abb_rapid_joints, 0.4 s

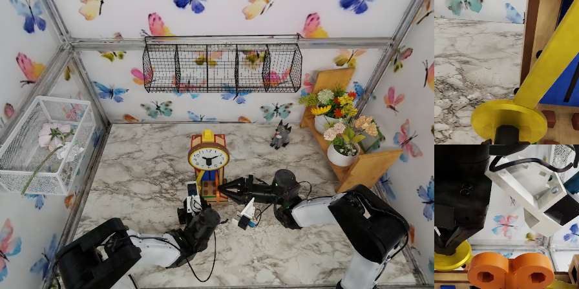R joints 31 104 40 65 -48 -90, 287 45 183, 14 99 0, -1 0 100, 7. L joints -54 88 24 35 -57 -26, 306 136 115, 96 12 -25, 13 -99 2, 17. Camera -120 62 867, 65 0 -76, -1 -100 0
T_ROB_R: MoveAbsJ [31.2,104.0,40.4,64.7,-48.1,-89.6], vmax, fine, tool0;
T_ROB_R: g_MoveTo 7.1;
T_ROB_L: MoveAbsJ [-53.7,87.8,24.0,35.2,-56.6,-25.9], vmax, fine, tool0;
T_ROB_L: g_MoveTo 17.2;

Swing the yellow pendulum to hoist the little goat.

T_ROB_R: MoveAbsJ [30.6,105.2,41.7,64.4,-48.7,-89.6], vmax, fine, tool0;
T_ROB_R: g_MoveTo 0.0;
T_ROB_L: g_MoveTo 16.8;
